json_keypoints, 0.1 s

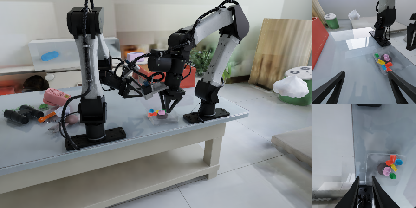R -9 -35 78, 7 17 -98, 100 2 7, 27. L 186 5 88, -31 -87 -39, -94 33 2, 94. Camera -644 272 396, 85 -35 -39, -38 -92 0
{"right": {"points": [-17.3, -54.9, 195.8, -32.7, -35.5, 76.0, 14.6, -34.5, 79.5]}, "left": {"points": [223.5, 109.5, 133.8, 132.6, 23.7, 88.7, 240.3, -13.5, 86.5]}}

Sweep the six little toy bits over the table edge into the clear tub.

{"right": {"points": [-19.5, -58.1, 211.0, -35.1, -38.1, 91.3, 13.1, -37.7, 94.8]}, "left": {"points": [223.4, 109.5, 133.8, 132.4, 23.8, 88.8, 240.1, -13.4, 86.4]}}
